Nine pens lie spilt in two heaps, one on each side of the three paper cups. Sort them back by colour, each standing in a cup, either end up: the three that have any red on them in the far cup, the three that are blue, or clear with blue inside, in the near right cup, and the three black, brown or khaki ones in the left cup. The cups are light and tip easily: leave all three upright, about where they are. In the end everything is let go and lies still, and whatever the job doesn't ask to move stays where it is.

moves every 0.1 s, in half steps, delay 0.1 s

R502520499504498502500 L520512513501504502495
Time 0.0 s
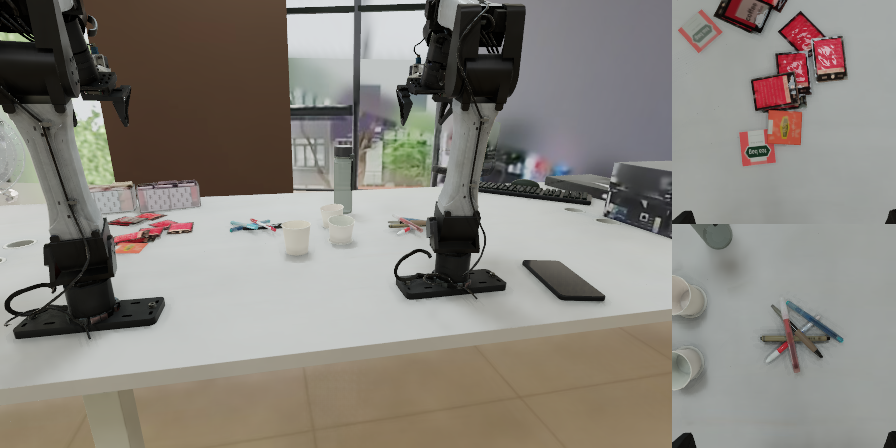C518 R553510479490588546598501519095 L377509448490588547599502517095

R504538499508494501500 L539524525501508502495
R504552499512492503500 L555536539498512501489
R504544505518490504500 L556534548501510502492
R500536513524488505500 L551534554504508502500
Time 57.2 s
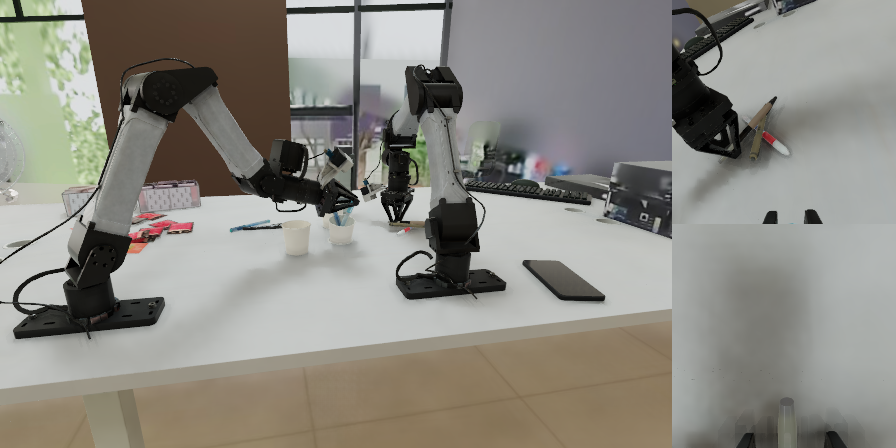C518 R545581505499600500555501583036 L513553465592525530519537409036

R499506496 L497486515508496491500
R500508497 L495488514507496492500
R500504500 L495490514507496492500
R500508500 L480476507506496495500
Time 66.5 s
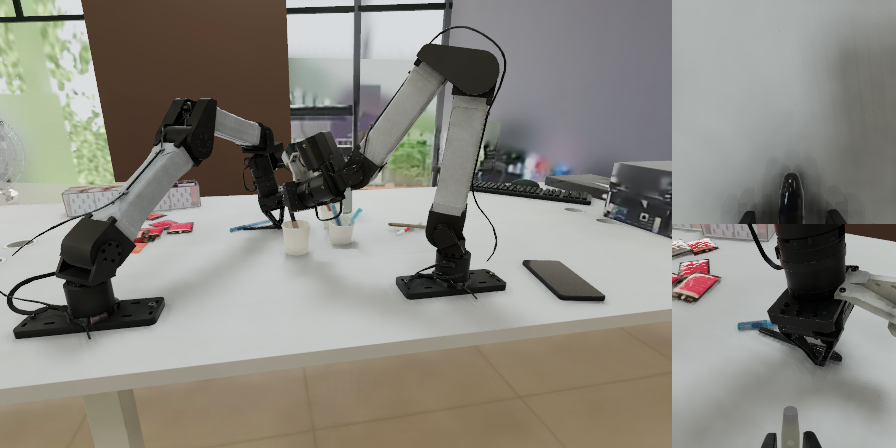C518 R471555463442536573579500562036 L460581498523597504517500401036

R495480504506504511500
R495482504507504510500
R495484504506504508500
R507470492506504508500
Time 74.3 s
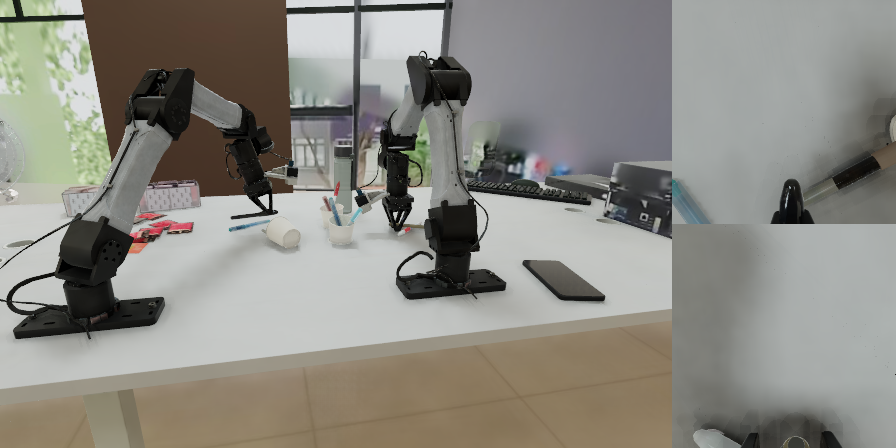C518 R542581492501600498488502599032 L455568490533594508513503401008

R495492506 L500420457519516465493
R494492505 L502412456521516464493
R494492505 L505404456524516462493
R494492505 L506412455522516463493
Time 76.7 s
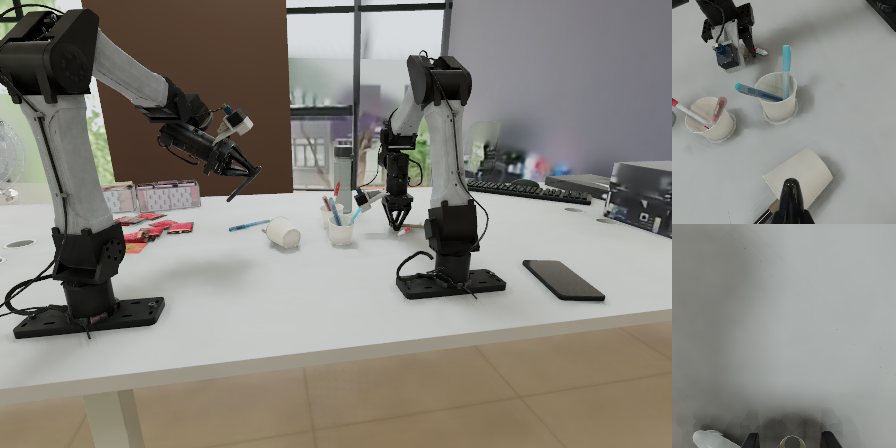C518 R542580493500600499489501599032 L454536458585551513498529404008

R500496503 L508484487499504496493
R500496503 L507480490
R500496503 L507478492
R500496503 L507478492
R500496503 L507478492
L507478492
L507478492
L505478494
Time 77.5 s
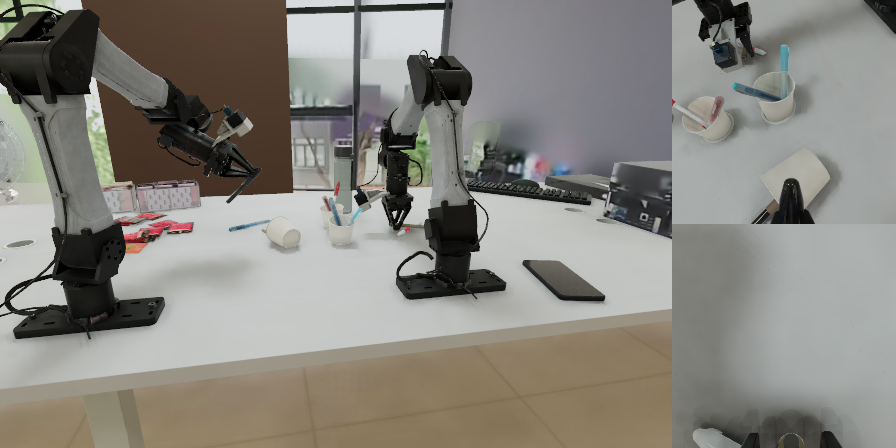C518 R542580493500600500489500599032 L454537458585551513497528404008

L504480495
L503482498
L503486500
L503486500
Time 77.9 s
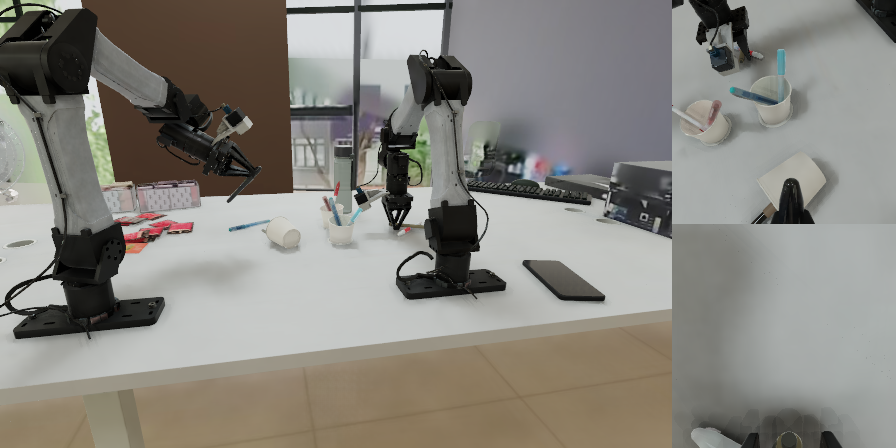C518 R542580493500600500489500599032 L454536457586550512497528404008

L502486503
L501486502
L504486502
L502486503
L502486503
L502486503
L502486503
L502486503
L501486502
L501490502
L500494500
hold
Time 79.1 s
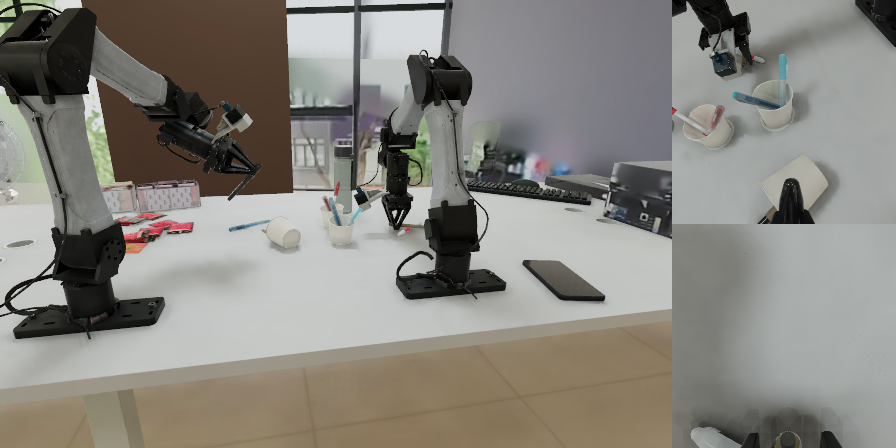C518 R542580493500600500489500599032 L455535457586549512497528404008

hold
L498496507500494503493
L495496514499486506493
L489504518494474509493
L484514525491464514493
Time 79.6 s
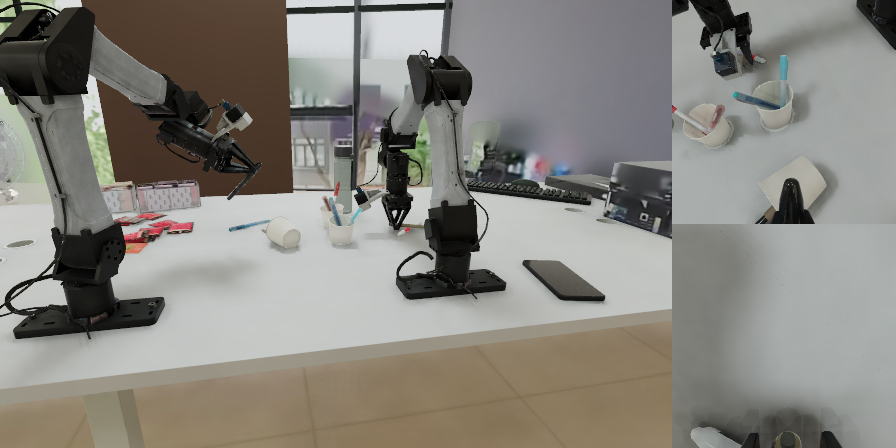C518 R542580493500600500489500599032 L454533457586550514500527404008

L478528527485458517493
L475544529480454520493
L470556533477452520493
L468558534479450521493
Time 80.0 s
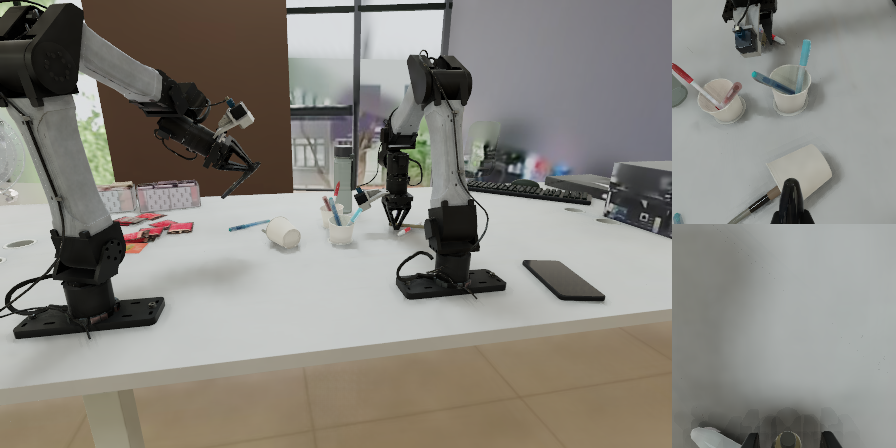C518 R542580493500600500489500599032 L452535459579557524516519403008

L465568534477450523493
L465576537475448524493
L462578536475448524493
L462578536477448523493
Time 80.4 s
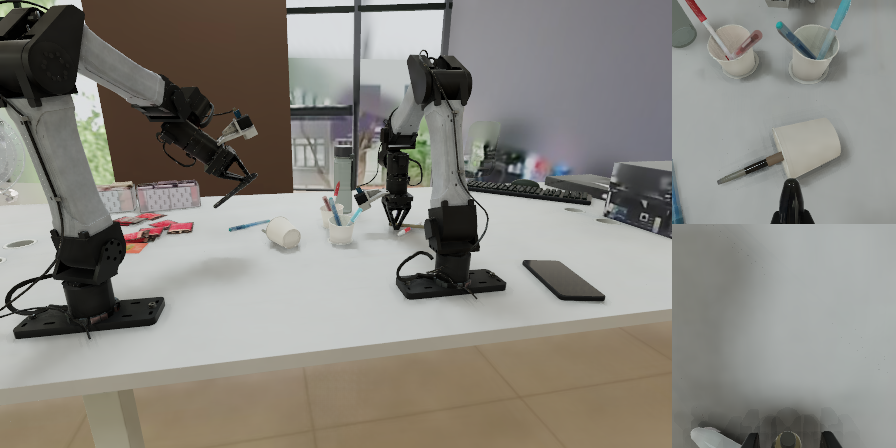C518 R542580493500600500489500599032 L449542462567567532535510407008

L459582536477448523493
L460584533475448524493
L459574539480448523493
L463562543483448521493
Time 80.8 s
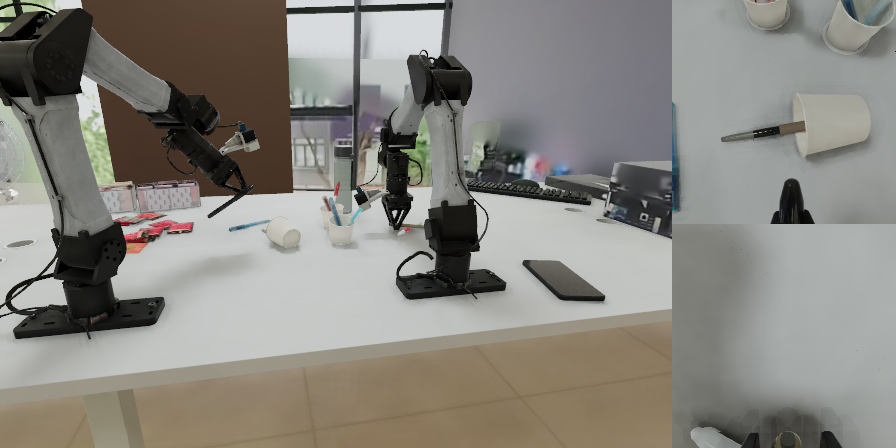C518 R542580493500600500489500599032 L445551465554576536553503415008

L461564537480448523493
L459568529478448524493
L459568529478448524493
L458566524477448525493
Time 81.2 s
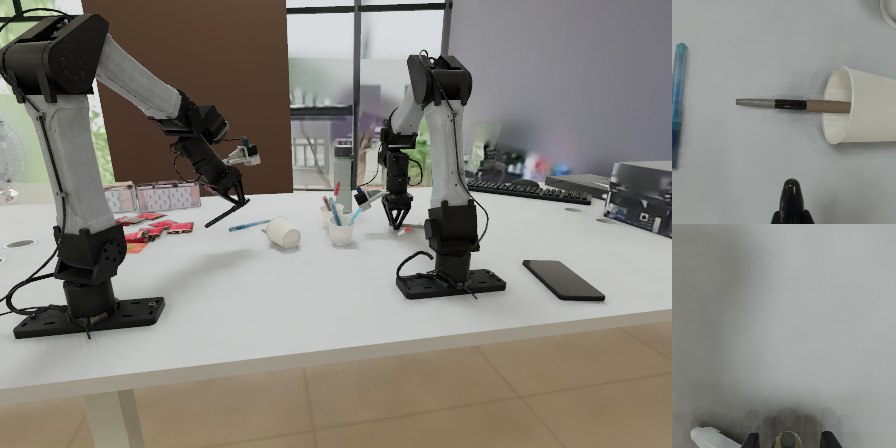C518 R542580493500600500489500599032 L442559468539585537570499429008

L460562523478448527493
L461560522478450527493
L462556516478450527493
L461556512478450527493
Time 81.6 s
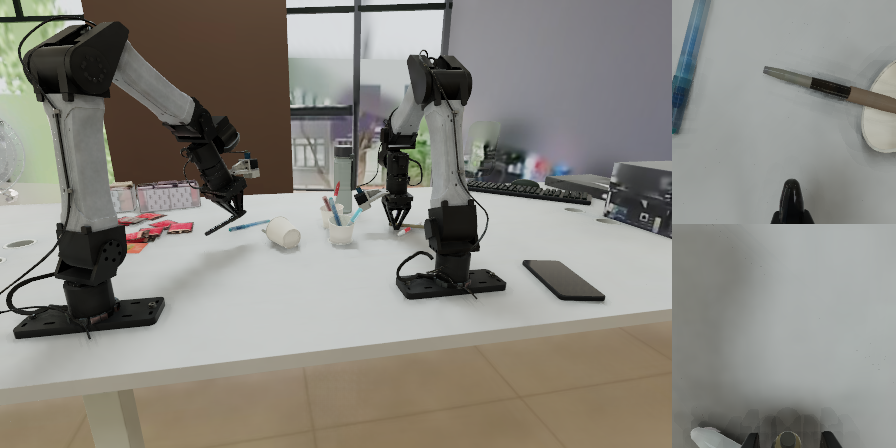C518 R542580493500600500489500599032 L439566470524592533584498445008

L465558507481454525493
L468560504483460523493
L470566500487472520493
L472570499493480518493
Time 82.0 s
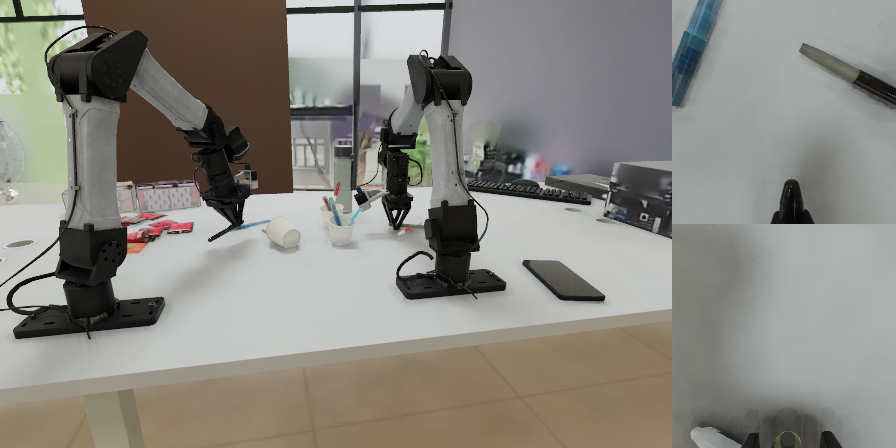C518 R542580493500600500489500599032 L437573471513596526592499461008

L474562499498488514493
L477560500500492513493
L480548500500494513527
L482538503501494512527
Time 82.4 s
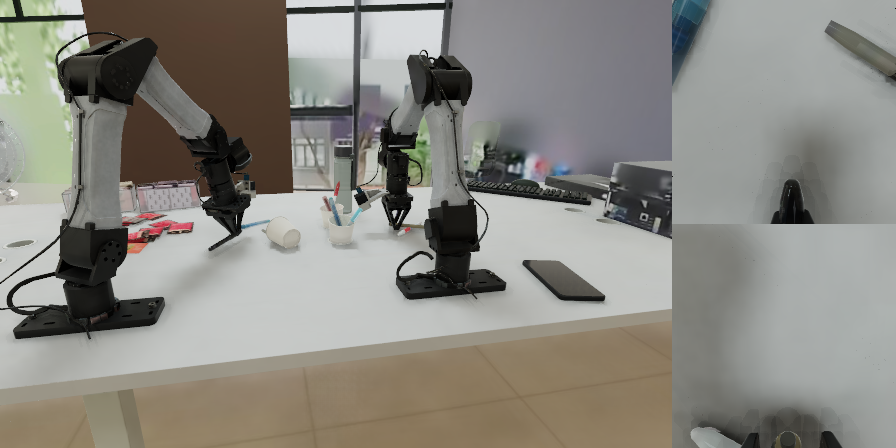C518 R542580493500600500489500599032 L436578470510596525593499464014

L481530502501496512520
L482530499498496511500
L480532497498496511500
L479532496498496511500
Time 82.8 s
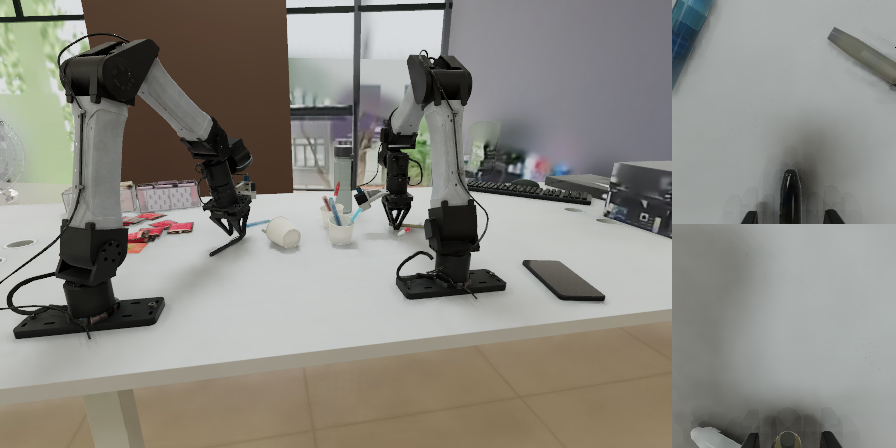C518 R542580493500600500489500599032 L437578471511596527593499464034

L481504502500494510500
L484474505502492509500
L486460505500484510500
L489448508499478508500
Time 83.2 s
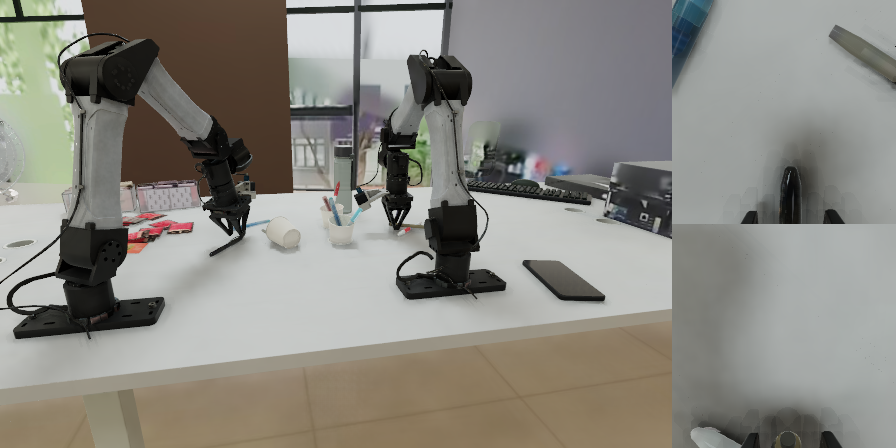C518 R542580493500600500489500599032 L437576471510596526594499466034

L492460503493466510500
L493480498486458511500
L498488497481452512500
L500498497478450511500
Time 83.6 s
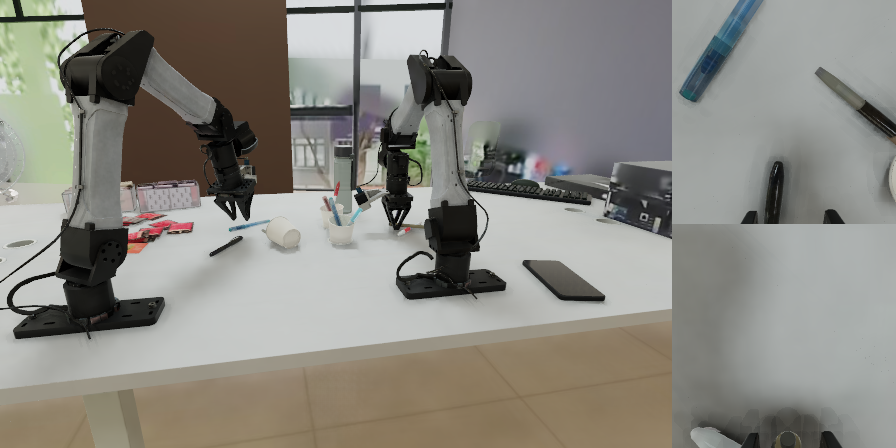C518 R542580493500600500489500599032 L441566474509596526598496481034

L504502499477448513500
L507500500477446513500
L514498502477446510500
L518500501476446508500
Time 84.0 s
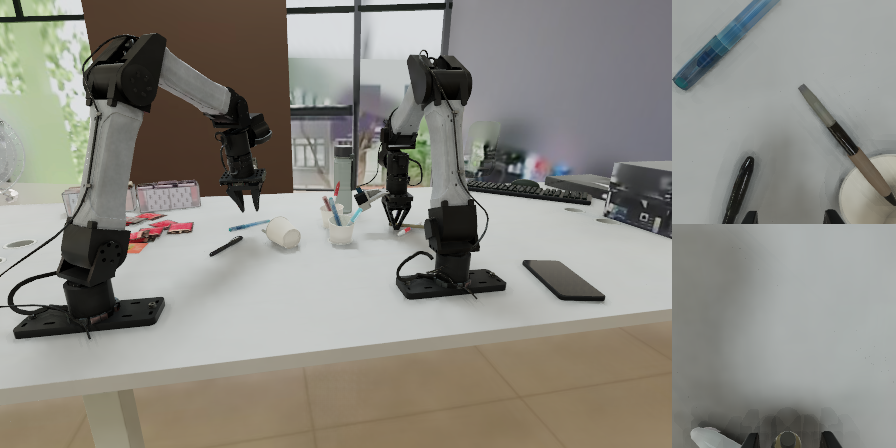C518 R542580493500600500489500599032 L447562477506598520600493504034

L516504501476446511500
L516508501474446512500
L512516499474448512500
L508522497474450512500
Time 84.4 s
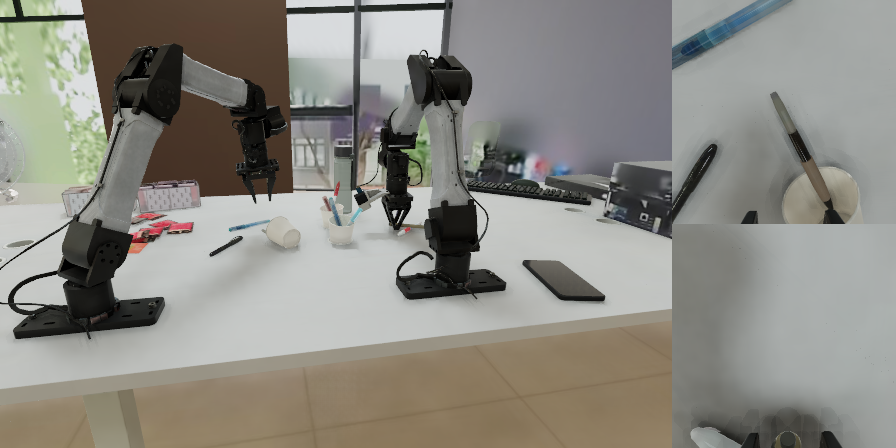C518 R542580493500600500489500599032 L454557481505599514596492528034

L502526493476456511500
L500526493478462511500
L492528489481474512500
L492528489483478511500
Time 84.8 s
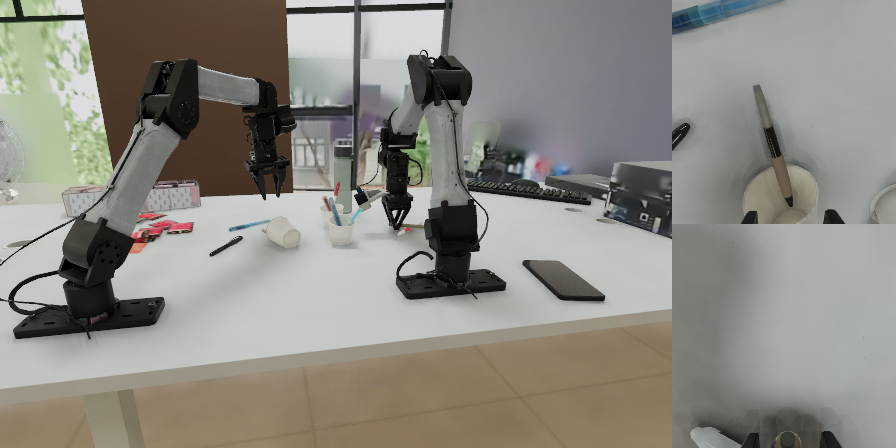C518 R542580493500600500489500599032 L458556482505600508589492545034

L493528490483482511500
L492530493487486512500
L491530494488490511500
L490530490488492511500
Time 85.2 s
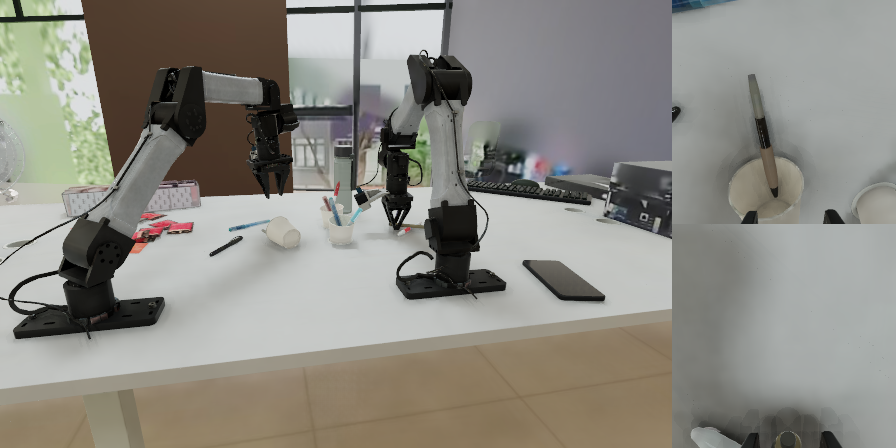C518 R542580493500600500489500599032 L460556482506600505585492551034

L488530494490494510500
L486532495491496512500
L482540493491498514500
L481546492489500516500
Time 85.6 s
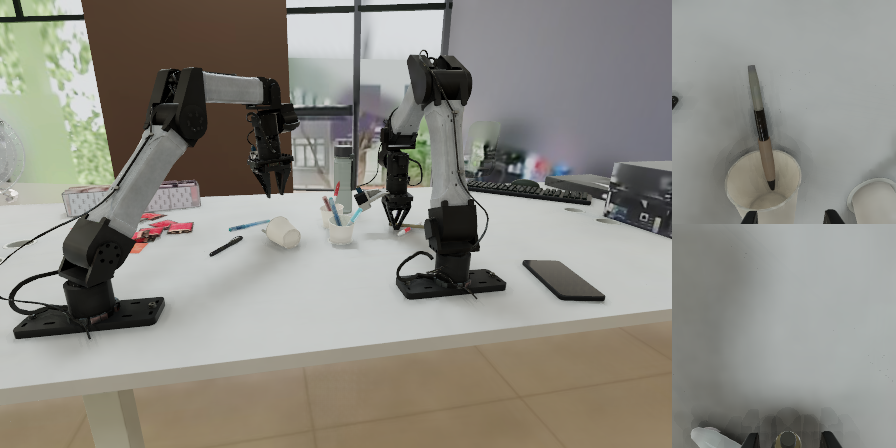C518 R542580493500600500489500599032 L460555482507600504584492553034

L480550490488500517500
L478548491488500517500
L478548491489500516500
L480544493491500517500
L480540493492500516500
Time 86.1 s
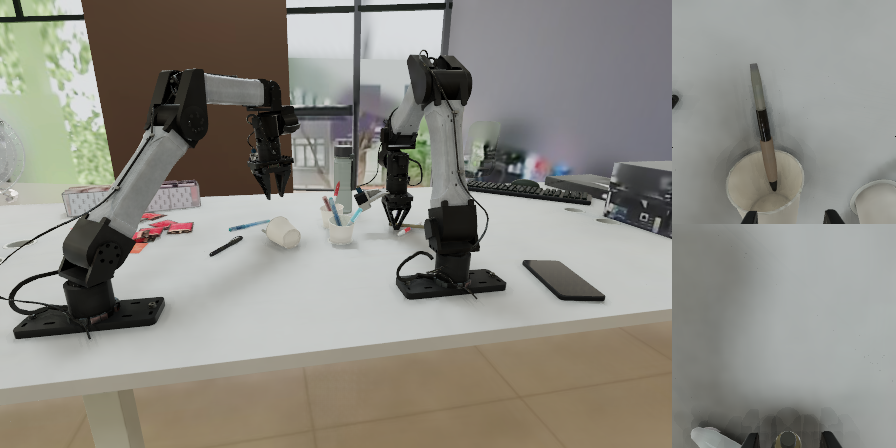C518 R542580493500600500489500599032 L460557481507600502584493553034

L481538495492500516500
L481538495492500516500
L481538495492500516500
L481538495492500516500
L481538495492500516500
L482534496494500515500
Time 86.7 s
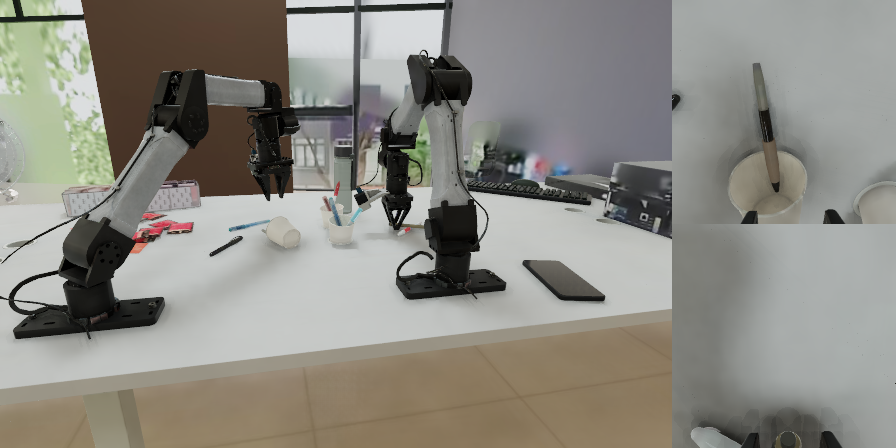C518 R542580493500600500489500599032 L460559481505600500585496553034

L485522497496500511500
L488508497499500506500
L490504497
L492502499
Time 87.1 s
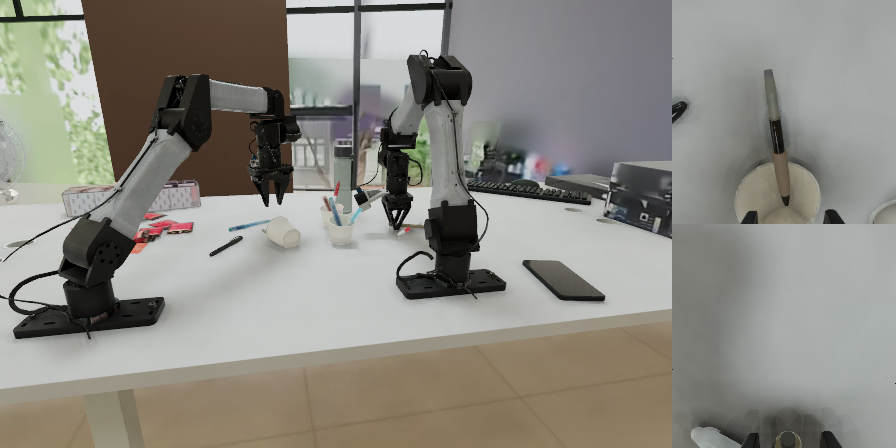C518 R542580493500600500489500599032 L458562480501600498585500553034

L494496502
L495494504
L495494504
L495494504
L495494504
L495494504
L495494504
L497496502
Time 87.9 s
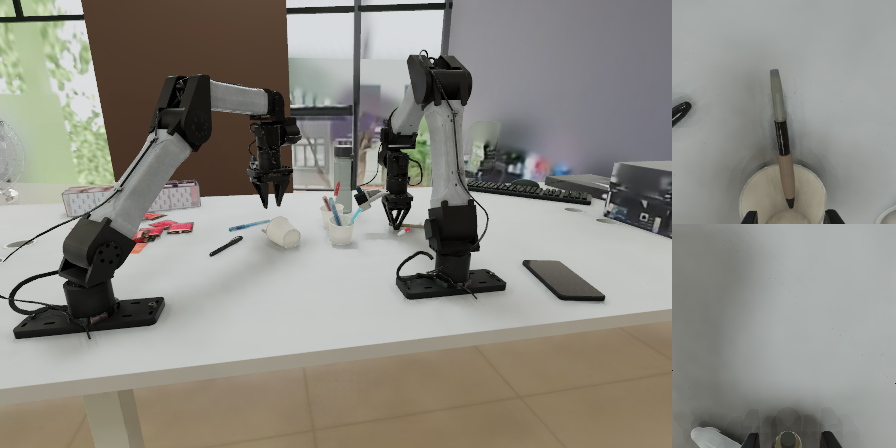C518 R542580493500600500489500599032 L458562480500600498585501553034

L497496502
L497494502
L498492504
L498492504
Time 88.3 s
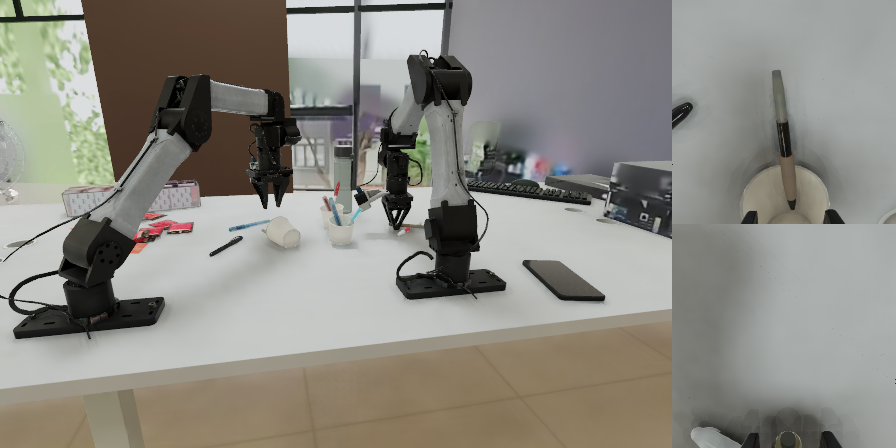C518 R542580493500600500489500599032 L458562480500600498585501553034

L486506518509492498500
L474518535512486496500
L469542536510484497500
L471548542512482496500
L476554541510484497500
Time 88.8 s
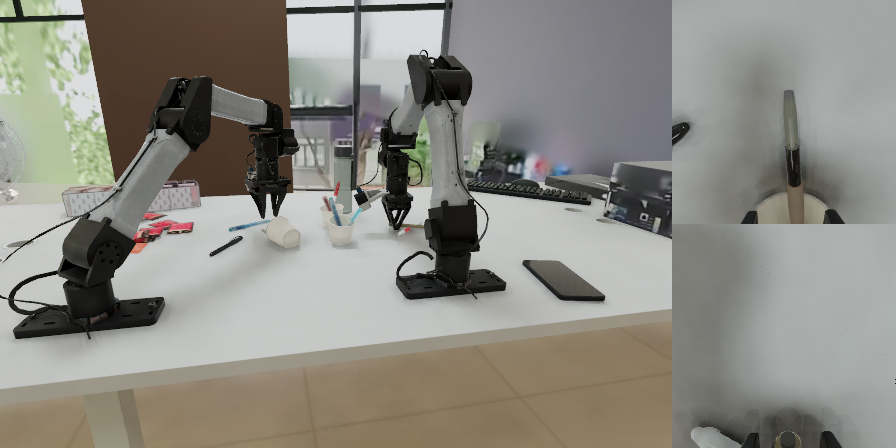C518 R542580493500600500489500599032 L454572481499600496582503557034

L488532534510488497500
L495532529509492496500
L494544522506494498500
R499498498 L491544514503494498500
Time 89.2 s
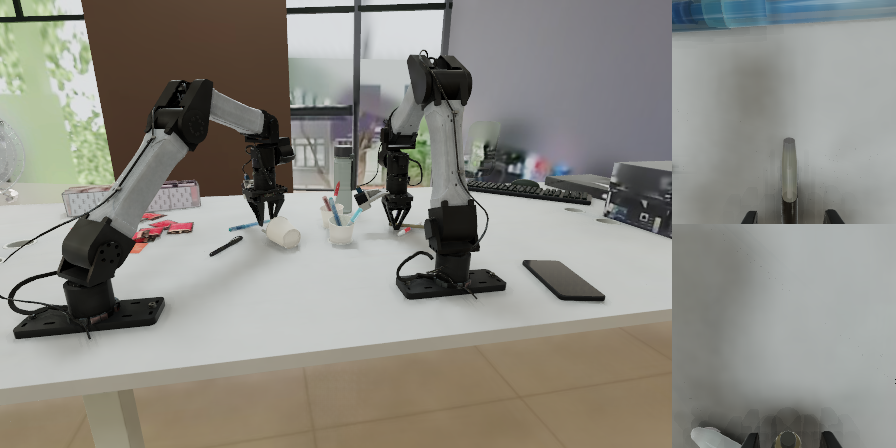C518 R542580493500600500489500599032 L453577484500600499580500560034

R499494498 L492534513
R499494498 L494524515
R500494500 L494518512
R498494501 L494518509
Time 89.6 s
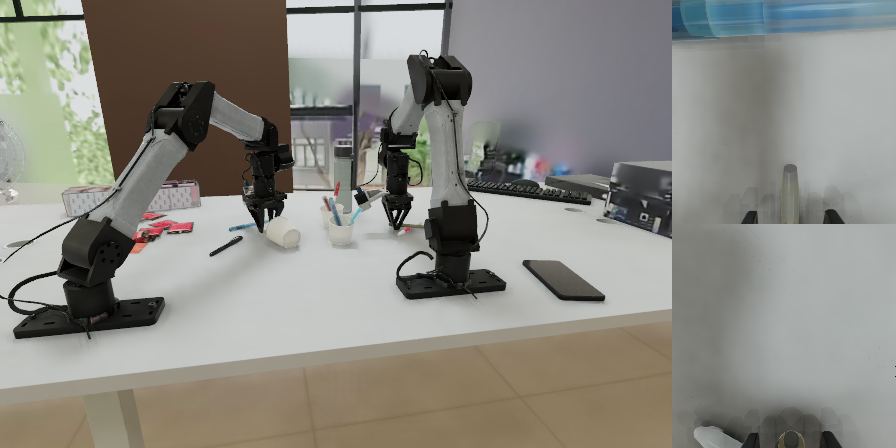C518 R542580493500600499489501599032 L453580485501600501579499561034

R498494501 L492520506
R498494501 L491520504
R498494501 L491522504
R500496503 L491522504
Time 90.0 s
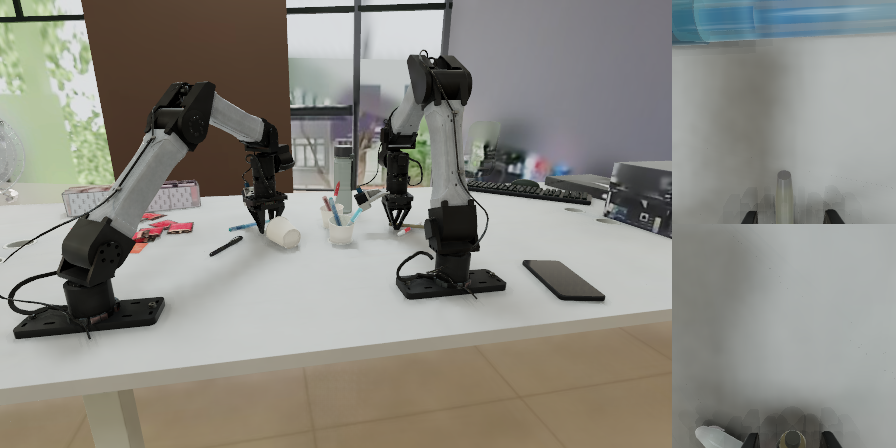C518 R542580493500600499489501599032 L453581485501600501579499561034

R500494503 L491520504
R500496503 L491520504
R500496503 L490520503
R500496503 L491518504
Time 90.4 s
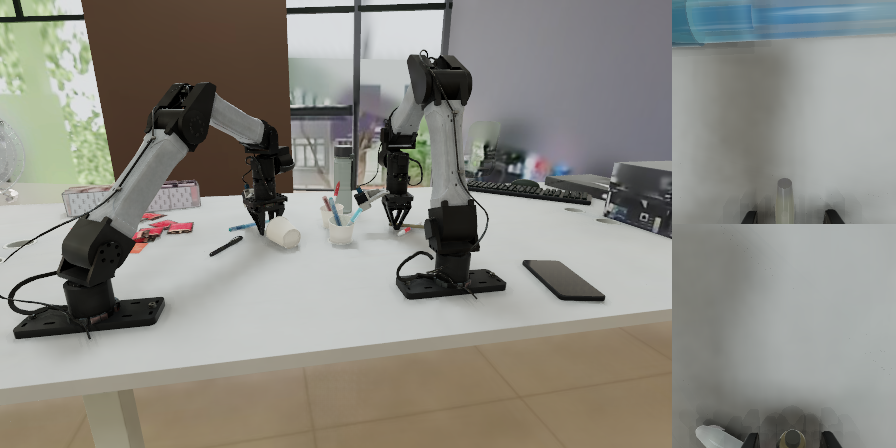C518 R542580493500600499489501599032 L453582485501600501579498561034

R498496501 L490518503
R498496501 L490518500497498502466
R498496501 L490518500497498502466
L491518502498498501487
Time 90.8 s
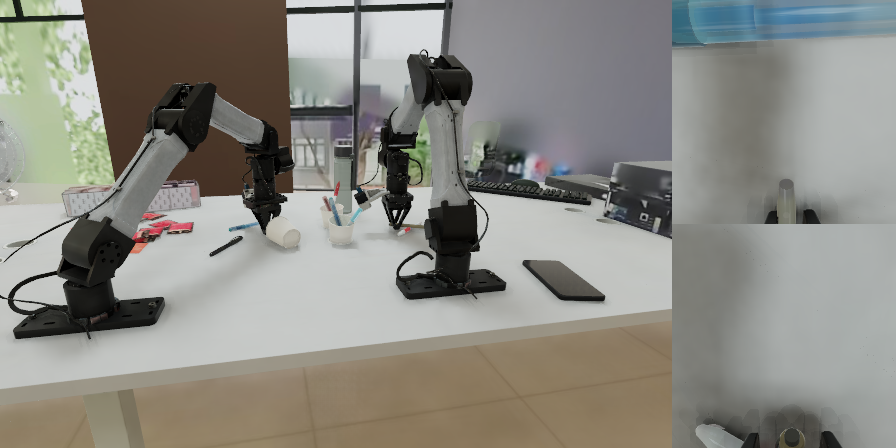C518 R542579493500600499489501599032 L453582485501600501579499561011

L491518502498496501493
L491504504498500501493
L489492506498502501493
L482482516
L475472527
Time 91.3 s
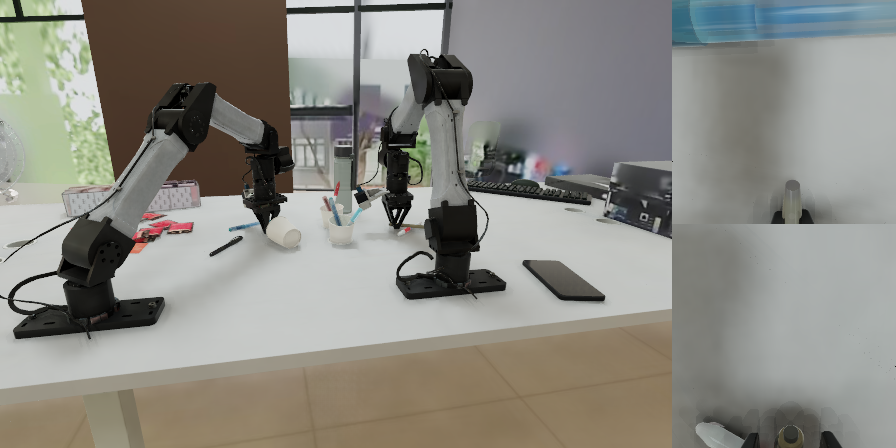C518 R542579493500600500489500599032 L453581485501600501580499561008

L458468544
L443470554
R500478503 L437462556501502502493
R501454504501502502500 L435452550503504500493
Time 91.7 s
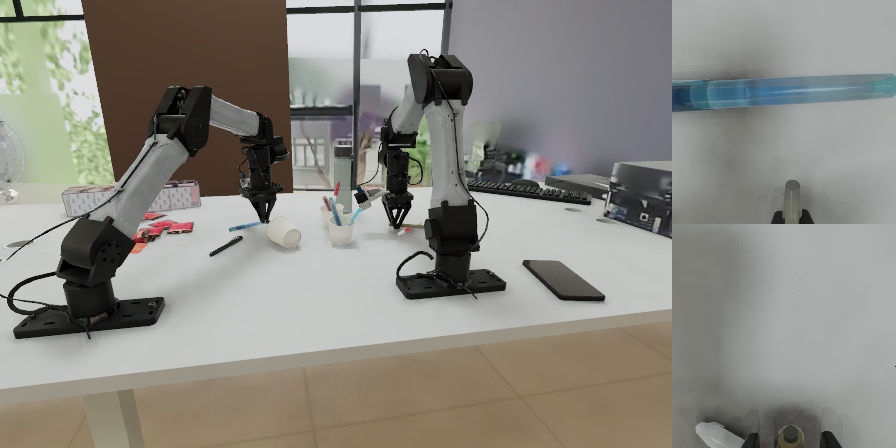C518 R542579493500600500489500599032 L448575495502600505579495562008

R491428502501508502500 L443418531516506498493
R481414492500512503500 L455390524530510493493
R470412477498522504500 L467368500538510491493
R460416467494530505500 L478336494552512486493
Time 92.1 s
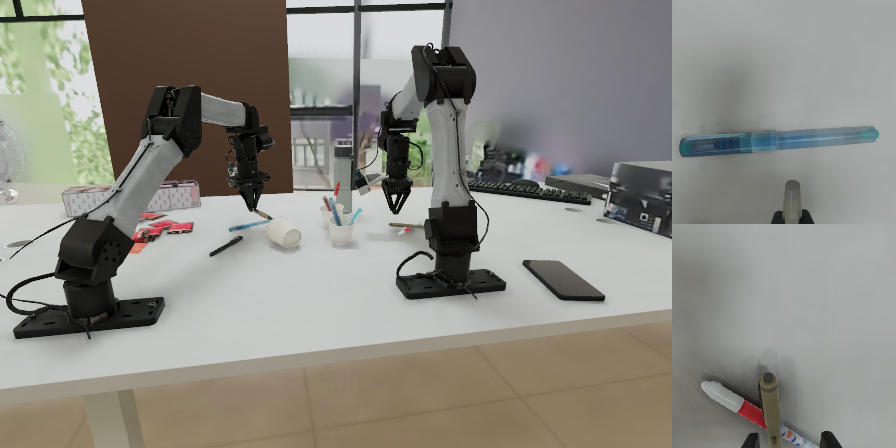C518 R540565495499600505494495600032 L439566497503600509580492560008

R443424458492538506500 L495326481561512484493
R430428455492544506500 L505336466561514484493
R426446453492544506513 L510372460552510486493
R428458454492542503513 L510400460544508489493
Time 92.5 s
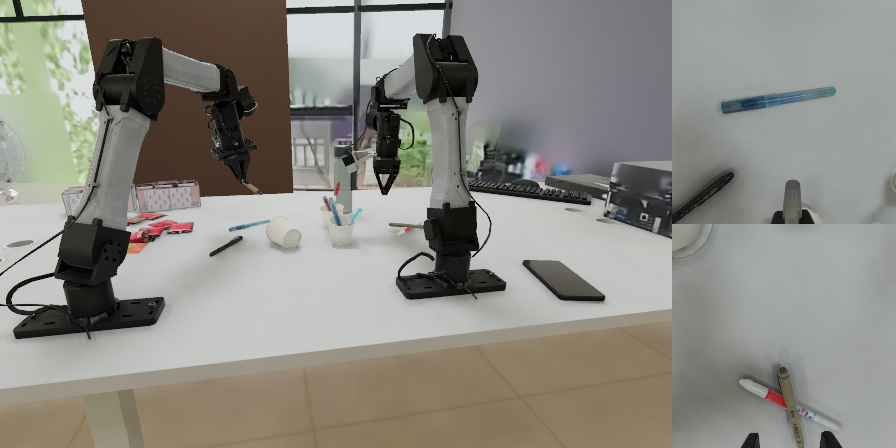C518 R530552491497600506511495599037 L437543488510594532581473552008

R433468458492540503508 L513418460538504491493
R432480464494538502516 L509428453532504493493
R429490466494536502515 L507428447532502493493
R427496470493536500508 L508430441530502493493
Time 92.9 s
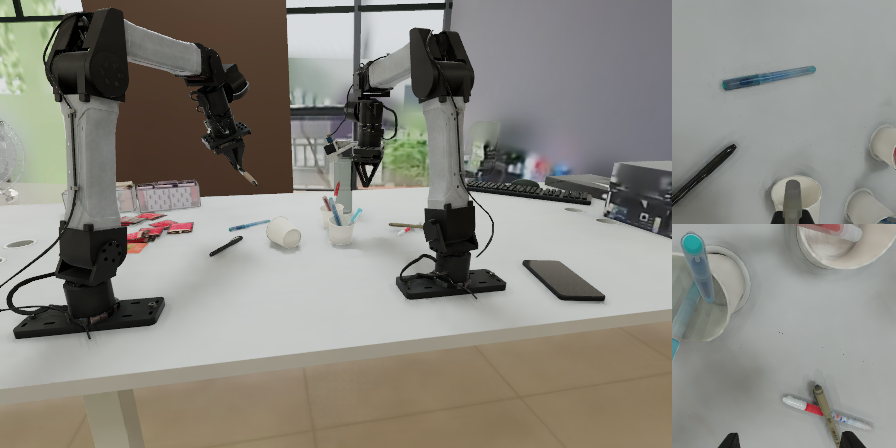C518 R518547484496600504526497596059 L438535477513590542582466546008

R428498474494536499515 L504440436526502495493
R430502478498536497515 L502452433520502497493
R431512479496536495509 L498464428517500499493
R452518486498528494500 L498472448513500500493
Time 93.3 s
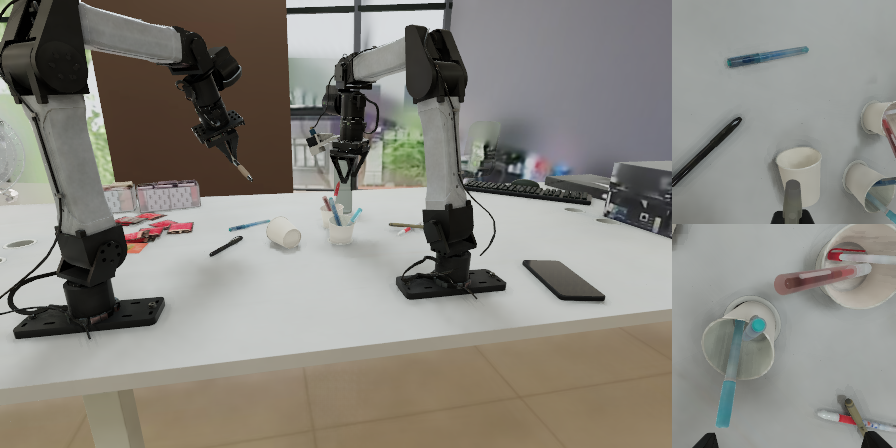C518 R506544479495600505539497592073 L439529464515586548583463541008

R449520489498530494514 L496480448511498502493
R439520486499532496513 L493488445510498503493
R429520486500530497507 L493494438507500502493
R418524485500532500508 L491494442507500502493
